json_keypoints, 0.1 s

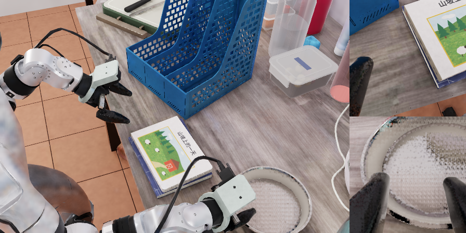R 391 -236 51, 89 7 -46, -4 -97 -23, 42. L 291 89 90, 69 -34 -64, -47 -88 -3, 78. Camera 68 -498 706, 36 59 -72, 86 -52 0
{"right": {"points": [284.3, -244.4, 105.4, 391.9, -205.5, 57.7, 389.6, -265.7, 43.6]}, "left": {"points": [208.8, 130.5, 166.4, 268.4, 46.1, 88.1, 314.4, 132.6, 91.3]}}

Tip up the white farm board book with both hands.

{"right": {"points": [273.0, -226.9, 103.9, 377.7, -176.0, 61.3, 386.1, -237.4, 54.1]}, "left": {"points": [205.0, 116.4, 164.2, 261.3, 39.4, 76.5, 312.5, 121.5, 91.9]}}
